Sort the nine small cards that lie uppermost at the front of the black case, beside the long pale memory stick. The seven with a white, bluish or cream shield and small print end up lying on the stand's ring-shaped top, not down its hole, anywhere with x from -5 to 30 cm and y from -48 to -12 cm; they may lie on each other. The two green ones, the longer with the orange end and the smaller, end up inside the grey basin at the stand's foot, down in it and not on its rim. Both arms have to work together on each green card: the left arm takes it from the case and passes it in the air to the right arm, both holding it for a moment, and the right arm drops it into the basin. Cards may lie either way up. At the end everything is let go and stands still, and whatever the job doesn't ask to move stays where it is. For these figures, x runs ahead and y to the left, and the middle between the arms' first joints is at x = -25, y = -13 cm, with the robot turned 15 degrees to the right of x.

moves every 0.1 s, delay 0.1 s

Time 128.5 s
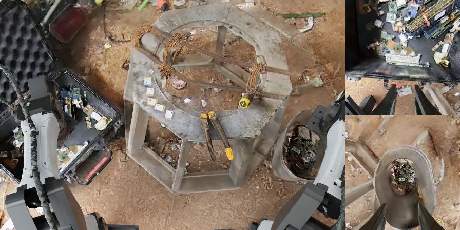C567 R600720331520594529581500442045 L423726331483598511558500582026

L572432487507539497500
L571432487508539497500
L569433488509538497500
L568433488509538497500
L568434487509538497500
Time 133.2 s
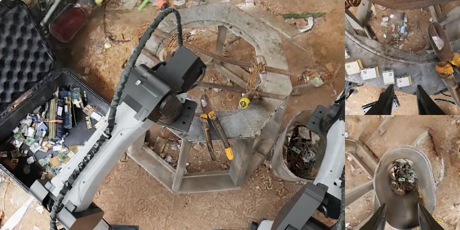C567 R600720331520594529581500442045 L500683325520596522591490460033

L459486509507484497500
L443499512504477500500
L430519515500471504500
L425530517498467505500
L427543518495466506500
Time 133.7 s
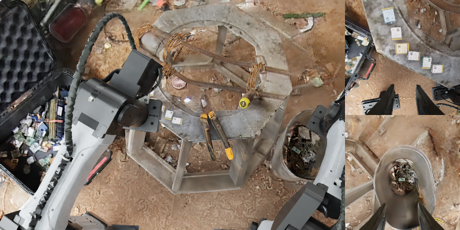C567 R600720331520594529581500442045 L480682325516594531598489482031

L431550519494466506500
L435555519493467506500
L436557520493468506500
L436556520494468507500
L435557520494468507500
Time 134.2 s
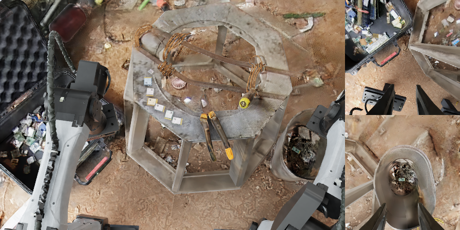C567 R600720331520594529581500442045 L451704327497598519596498528031

L434560521493468508500
L432562520492467508500
L435563519493470508500
L438565516493472508500
L448567512495479508500
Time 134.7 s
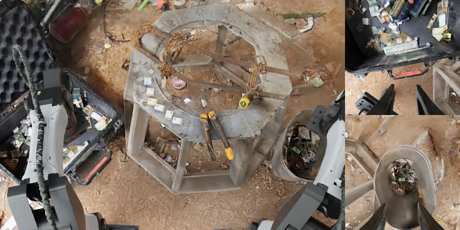C567 R600720331520594529581500442045 L426729330487599501576510564031

L455569509497483507500
L467564506499489506500
L473558506501493505500
L480543506502496505500
L484531506502497504500
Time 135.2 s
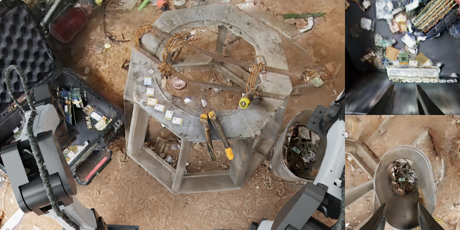C567 R600720331520594529581500442045 L414754331484598493564516575031

L488517505501499504500
L490511502499499503500
L493508497498499503500
L494508494496499502500
L494508493496499502500
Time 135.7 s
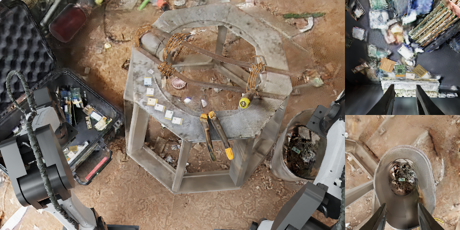C567 R600720331520594529581500442045 L412758334482598497563513576031

L494508493495499502500
L495506493496499501500
L497504495497499501500
L498500498
hold
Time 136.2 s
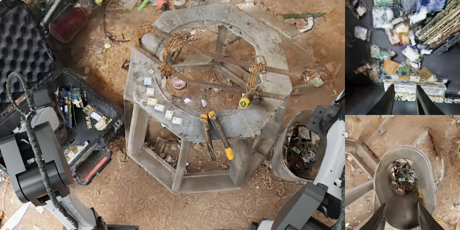C567 R600720331520594529581500442045 L410760332481598494562517577031

hold
hold
hold
hold
hold
hold
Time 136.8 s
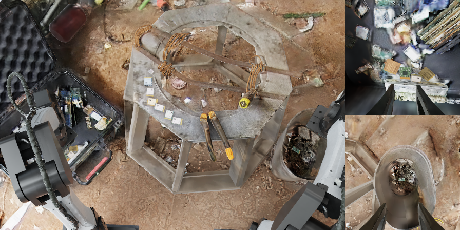C567 R600720331520594529581500442045 L410760332481598493562518576031

hold
L500499502
L500500502
hold
hold
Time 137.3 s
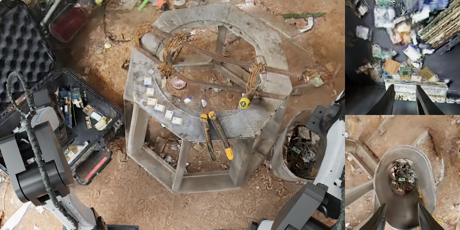C567 R600720331520594529581500442045 L410760332481598493562518576031

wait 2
L499508501
L497516500
L496520500
L496521498
L497516497
L498511498
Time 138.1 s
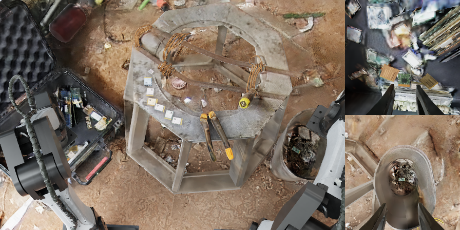C567 R600720331520593529581500442045 L409765332481598492562518577031

L499507499
L500505498
L500504496
L501504495
L501504495
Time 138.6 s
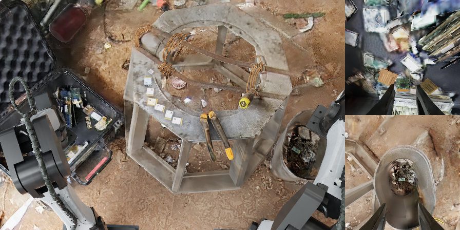C567 R600720331520593529581500442045 L409766332480598494561517577031

L501503495
L500502498
hold
hold
hold
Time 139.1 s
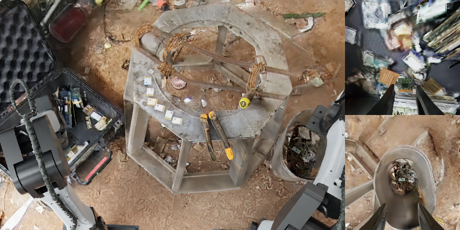C567 R600720331520593529581500442045 L409767331481598493562518577031

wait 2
L500501499
L500503499
L500505499
L500507500
L499506500
L499505501
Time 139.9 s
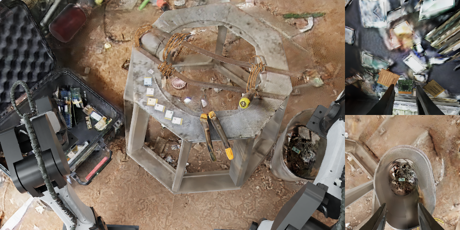C567 R600720331520593529581500442045 L409769331481598493562518577031

L499503501
L500503501
L500502500501500500495
L500501500501500500495
L500501500500500500490
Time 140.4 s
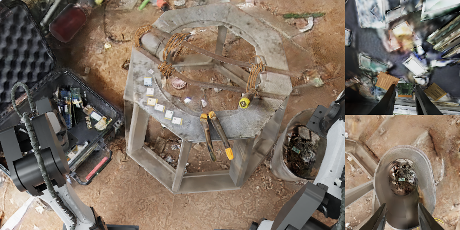C567 R600720331520593529581500442045 L409770331481598493562518577028

L501501500500500499490
L501500501500500499490
L502501501501500499491
L502501502501500499495
L502501501501500499495
